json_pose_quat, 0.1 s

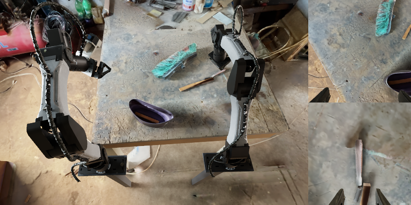R 490 -316 85, 15 -28 -95, -88 -48 0, 44. L 350 263 268, 53 -45 -72, -57 -82 8, 92. Camera -160 45 839, 50 0 -87, -3 -100 -1
{"right": {"position": [0.490, -0.316, 0.085], "rotation": [0.085, 0.850, -0.501, 0.140], "gripper": 0.044}, "left": {"position": [0.350, 0.263, 0.268], "rotation": [0.149, 0.889, -0.265, 0.343], "gripper": 0.092}}

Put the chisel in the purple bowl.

{"right": {"position": [0.489, -0.318, 0.083], "rotation": [0.094, 0.849, -0.502, 0.139]}, "left": {"position": [0.304, 0.271, 0.282], "rotation": [0.186, 0.891, -0.268, 0.314], "gripper": 0.093}}
